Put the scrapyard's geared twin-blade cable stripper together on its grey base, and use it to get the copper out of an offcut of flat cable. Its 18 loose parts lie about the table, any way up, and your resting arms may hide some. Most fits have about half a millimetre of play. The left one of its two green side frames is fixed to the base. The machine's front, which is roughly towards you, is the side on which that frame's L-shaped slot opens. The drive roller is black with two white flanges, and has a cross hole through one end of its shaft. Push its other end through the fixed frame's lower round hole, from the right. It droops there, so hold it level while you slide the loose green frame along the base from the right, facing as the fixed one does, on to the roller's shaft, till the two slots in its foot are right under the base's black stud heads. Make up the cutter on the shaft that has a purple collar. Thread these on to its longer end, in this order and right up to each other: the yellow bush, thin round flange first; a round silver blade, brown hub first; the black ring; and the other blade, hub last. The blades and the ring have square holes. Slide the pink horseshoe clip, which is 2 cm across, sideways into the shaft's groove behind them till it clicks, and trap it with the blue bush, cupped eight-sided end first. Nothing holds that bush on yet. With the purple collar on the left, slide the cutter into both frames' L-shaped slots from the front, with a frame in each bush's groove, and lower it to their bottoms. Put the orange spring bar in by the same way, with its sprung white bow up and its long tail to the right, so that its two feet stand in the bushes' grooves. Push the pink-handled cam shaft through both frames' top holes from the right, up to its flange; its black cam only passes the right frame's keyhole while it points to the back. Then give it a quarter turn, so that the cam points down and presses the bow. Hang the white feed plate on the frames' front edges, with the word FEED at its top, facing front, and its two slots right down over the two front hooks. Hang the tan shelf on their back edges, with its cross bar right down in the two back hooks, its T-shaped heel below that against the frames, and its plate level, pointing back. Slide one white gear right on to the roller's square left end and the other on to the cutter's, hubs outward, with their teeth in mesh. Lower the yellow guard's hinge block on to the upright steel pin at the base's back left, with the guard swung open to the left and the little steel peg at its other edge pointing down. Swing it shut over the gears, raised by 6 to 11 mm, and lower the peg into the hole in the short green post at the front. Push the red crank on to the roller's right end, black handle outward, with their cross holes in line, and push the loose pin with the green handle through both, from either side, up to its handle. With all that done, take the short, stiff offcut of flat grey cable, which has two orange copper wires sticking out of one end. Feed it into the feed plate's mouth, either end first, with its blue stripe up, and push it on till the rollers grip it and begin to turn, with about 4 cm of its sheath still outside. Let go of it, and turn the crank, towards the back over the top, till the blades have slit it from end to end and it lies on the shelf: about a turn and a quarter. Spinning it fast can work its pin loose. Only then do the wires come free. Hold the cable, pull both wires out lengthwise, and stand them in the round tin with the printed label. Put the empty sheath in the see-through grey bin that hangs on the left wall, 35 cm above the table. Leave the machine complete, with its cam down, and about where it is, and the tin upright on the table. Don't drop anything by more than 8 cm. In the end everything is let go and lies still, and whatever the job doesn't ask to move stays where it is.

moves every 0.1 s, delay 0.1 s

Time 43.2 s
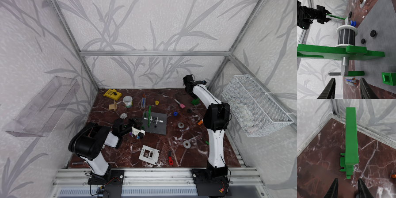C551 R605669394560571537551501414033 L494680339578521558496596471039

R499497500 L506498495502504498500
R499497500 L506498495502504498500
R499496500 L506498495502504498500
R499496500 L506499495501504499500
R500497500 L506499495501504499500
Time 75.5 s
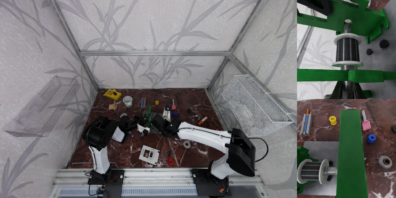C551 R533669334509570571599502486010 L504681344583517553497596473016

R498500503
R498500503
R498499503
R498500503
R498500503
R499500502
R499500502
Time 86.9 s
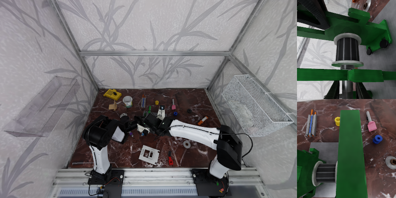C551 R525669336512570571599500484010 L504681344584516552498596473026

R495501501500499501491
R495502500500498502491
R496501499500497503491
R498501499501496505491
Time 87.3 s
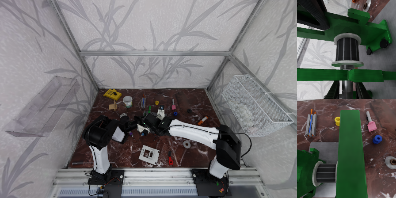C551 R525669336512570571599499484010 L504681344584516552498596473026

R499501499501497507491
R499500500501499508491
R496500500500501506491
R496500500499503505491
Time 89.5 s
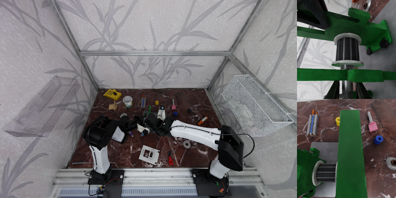C551 R526669336510569571599500486010 L504681344584516552498596473026

R487501502500501503491
R488501501501501504491
R489501501501501505491
R490501501501501506491
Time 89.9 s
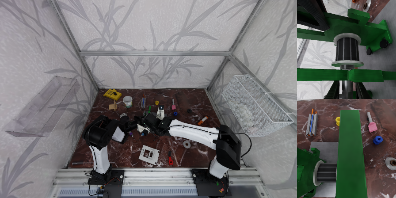C551 R525669336511570571599498486010 L504681344584516552498596473026

R489501501501501506491
R489501501501501506491
R489501501501501506491
R489501501501501506491
R489501501501501506491
R490501501501501506491
R489501501501501506491
R489501501501501506491
R489501501501501506491
R489501501501501506491
R496501500501501506491
R500501500501501506491
R503502499501501506491
R502501499500501505491
R500501499500501504491
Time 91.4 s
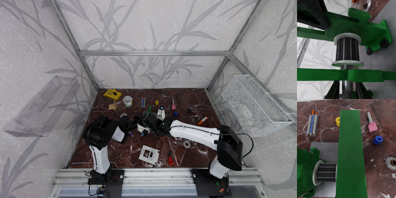C551 R525669336510569572599500486010 L504681344584516552498596473026

R496501500499502504491
R494501501499504504491
R494501501499504504491
R494501501499503502491
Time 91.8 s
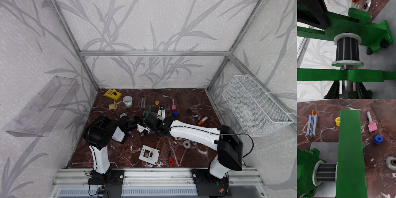C551 R525669336511570571599500484010 L504681344584516552498596473026

R494501501500501501491
R494501501500499501491
R495502500500498502491
R496501500500497503491
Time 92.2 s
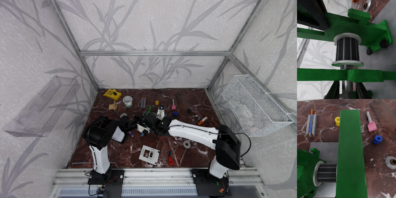C551 R525669336512570571599499484010 L504681344584516552498596473026

R498501500501496505491
R499501500501497507491
R498500500501499508491
R496500500500501506491
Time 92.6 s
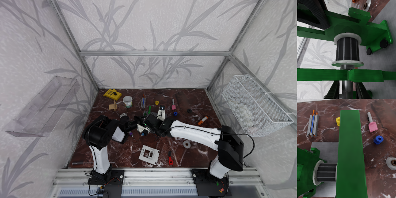C551 R525669336509569572599501486010 L504681344584516552498596473026

R496500500500503505491
R495500500499502504491
R494501501499501502491
R495501501499502503491
R495501501500501503491
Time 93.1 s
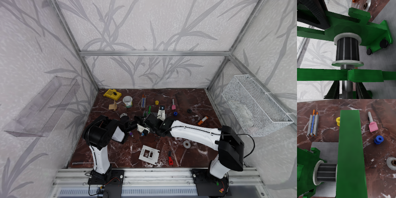C551 R525669336510569572599501486010 L504681344584516552498596473026

R496501501500502503491
R496501501500502503491
R496501501500502503491
R496501501500501503491
R496501501500501503491
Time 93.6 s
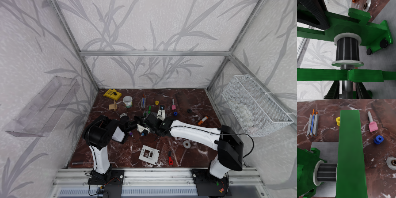C551 R525669336510569571599501486010 L504681344584516552498596473026

R496501501500501503491
R496501501500501503491
R496501501500501503491
R496501501500501503491
R496501501500501503491
R496501501500501503491
R494501501500501503491
R492501501500501503491
R490500502500501503491
R489501502500501503491
R489501502500501504491
R490501502500501505491
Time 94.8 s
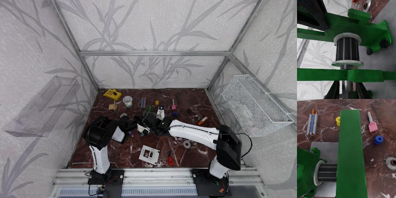C551 R525669336511569571599499486010 L504681344584516552498596473026

R490501501501501505491
R490501502501501505491
R490501502501501505491
R491501502501501506491
R491501502501501506491
R491501502501501506491
R491501501501501506491
R491501502501501506491
R491501502501501506491
R491501502501501506491
R491501502501501506491
R489501501499502507491
R487502501498503508491
R487502501498503507491
R488502501499502507491
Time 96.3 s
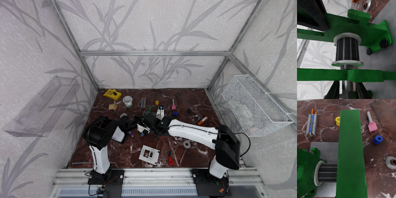C551 R524669336512570570599498484010 L504681344584516552498596473026

R488502501499502508491
R489502501499501508491
R488502501499501508491
R488502501499501508491
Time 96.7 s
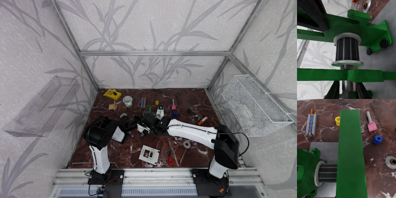C551 R524669336513570571599499484010 L504681344584516552498596473026

R488502501499501508491
R488502501499501508491
R488502501499501508491
R488502501499501508491
R488502501499501508491
R488502501499501508491
R488502501499501508491
R492502500499501508491
R496502500499501508491
R500502499499501508491
R504503498499501508491
R502502498499501507491
R502502498498500505491
R499502499498502504491
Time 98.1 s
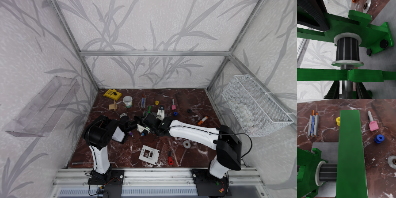C551 R524669336510569571599502484010 L504681344584516552498596473026

R497502499498504504491
R497502499498505504491
R496502499498504502491
R496502499498502501491
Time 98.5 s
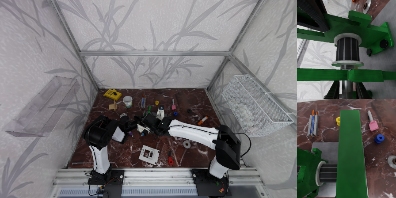C551 R524669336511570571599501483010 L504681344584516552498596473026

R498502499498500501491
R499502499499498501491
R500502499499497503491
R501502498499496505491
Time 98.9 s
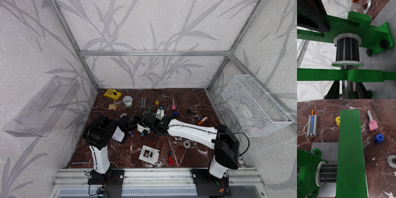C551 R524669336511570571599501483010 L504681344584516552498596473026

R501501498499497506491
R501501497499499507491
R501501498498503507491
R501501498498505506491
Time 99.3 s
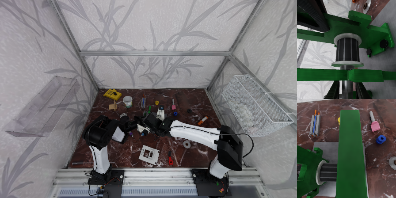C551 R524669336508569572599503486010 L504681344584516552498596473026

R500501498498504504491
R499502498497503503491
R499502498497503503491
R499502498498503503491
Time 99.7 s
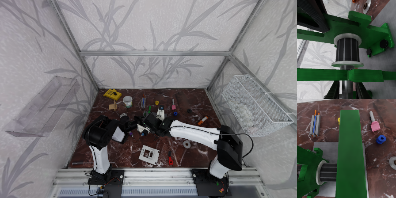C551 R524669336508569572599503486010 L504681344584516552498596473026

R500501498498503503491
R500501498498503503491
R500502498498503503491
R500502498498503503491
R500502498498503503491
R500501498498503503491
R500502498498503503491
R500502498498503503491
R500502498498503503491
R500502498498503503491
R500502498498503503491
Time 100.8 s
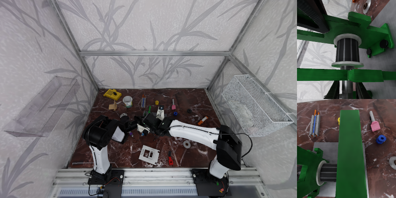C551 R524669336509570571599502486010 L504681344584516552498596473026

R500502498498502503491
R498501498498502503491
R497501498498502503491
R495501498498502503491
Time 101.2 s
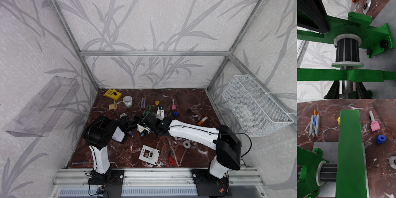C551 R523669336510570571599502485010 L504681344584516552498596473026

R494501499498501503491
R493501499499501504491
R492501500499501504491
R492501500499501504491
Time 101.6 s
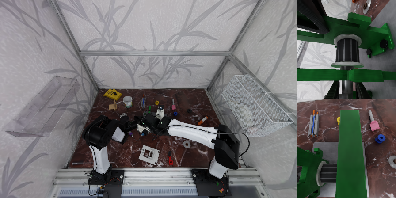C551 R523669336511570571599501484010 L504681344584516552498596473026

R493501500499501504491
R493501500499500504491
R493501500499500504491
R493501500499500504491
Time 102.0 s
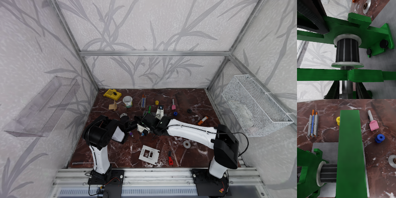C551 R523669336512570570598501482010 L504681344584516552498596473026

R493501500499500504491
R493501500499500504491
R492501500499499504491
R493501500499499504491
R493501500499499504491
R493501500499499504491
R493501500499499504491
R493501501499499504491
R495501501499500503514
R498500501500500501510
R498500501500500501507
R503494501
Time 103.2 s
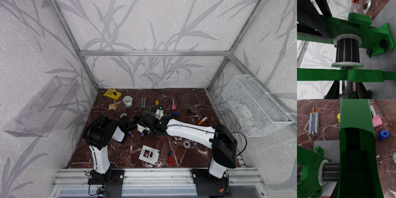C551 R522672336510572568598505481020 L504681344584516552498596473026

R503492502502498498500
R502492502502498497500
R502492501502498497500
R502492501502498497500
R503492502502498497500
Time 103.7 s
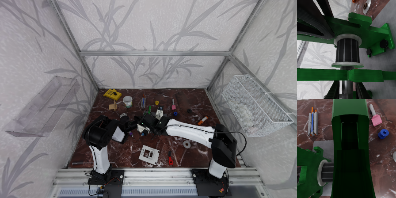C551 R522672336510572568598505480019 L504681344584516552498596473026

R503492502502498497500
R503492502502497497500
R502492502502497497500
R502492501502497497500
R502492501502497497500
R502492501502497497500
R502485497502497497500 L488498492499501500500
R501478493502497497500 L477496484
R501468483502498497500 L472497473487502497518
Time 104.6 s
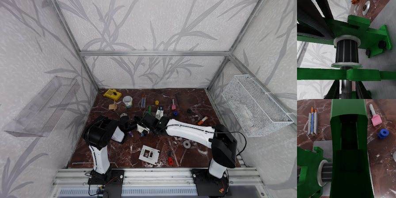C551 R522672336510573568598505480019 L503681340586517548497596471026

R500458474502498496500 L470497472478501495518
R504440477503499496533 L471501489469492493511
R510423485503501497533 L475509503462485493500
R512413507504500506518 L477517514457477493500
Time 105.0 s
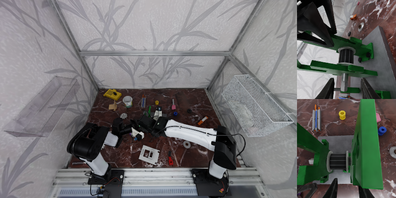C551 R517661330508574567598506482051 L498677330590519539502588452043

R518414521504498513500 L475519521456471493500
R521424534505494514500 L473517527458466494500
R519429542507490514500 L472515530460464495500
R507455552508486508500 L474514531461462495500
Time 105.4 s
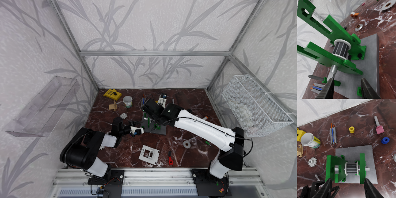C551 R519637343491571570594530483052 L495680331584531544522555419043

R499478558508483502500 L475514531461462496500
R497502563507483496500 L476515530461461496500
R496518566507483492500 L477515529462461497500
R502526566508483491500 L477516526462460498500
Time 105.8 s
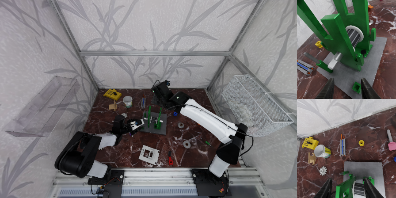C551 R519642363481570569595532494052 L495682335575545549545519413043

R507522565510484491500 L477515523463460499500
R510523561511483491500 L475513520465458500500
R511530556511483489500 L473511517466456501500
R507544544509481487500 L471509514469454503500
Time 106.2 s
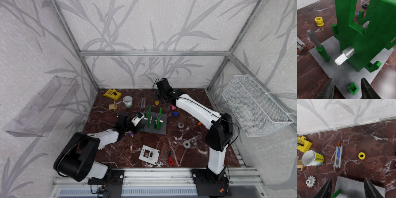C551 R522655382475567570596527508052 L495685337564560548568485428043

R504555534507480485500 L469506512471453504500
R503562523506479484500 L465503507474450506500
R504563518506479484500 L461500503477448507500
R508563513507479484500 L459500499480447509500
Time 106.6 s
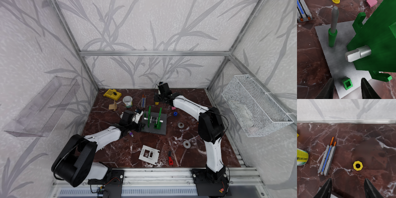C551 R523678389470571564595516526052 L493685335547575547587468464043

R511562512508479485500 L457500496482446511500
R509538509508485489500 L456505492483446514500
R506513508508490492500 L456508489483446517500
R503492508508494495500 L455513483486447521500
